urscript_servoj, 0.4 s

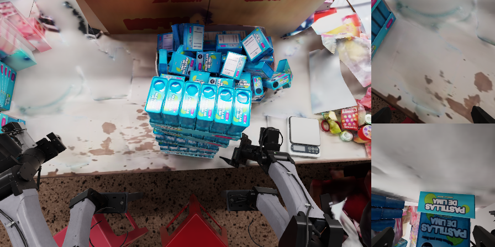R joints -7 65 24 -28 -45 109, 212 -208 58, 32 68 -66, -93 34 -11, 91. L joints 32 49 54 -56 1 0, 202 440 206, 53 33 -78, 53 -85 1, 91. Camera 61 -43 844, 31 0 -95, -2 -100 -1
servoj([-0.1193, 1.1374, 0.4161, -0.4904, -0.7786, 1.8940]) # right
rq_move(3) # right
servoj([0.5555, 0.8528, 0.9408, -0.9701, 0.0121, -0.0045]) # left
rq_move(2) # left

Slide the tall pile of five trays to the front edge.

servoj([-0.0929, 1.1562, 0.4507, -0.5324, -0.8169, 1.8926]) # right
rq_move(0) # right
rq_move(0) # left
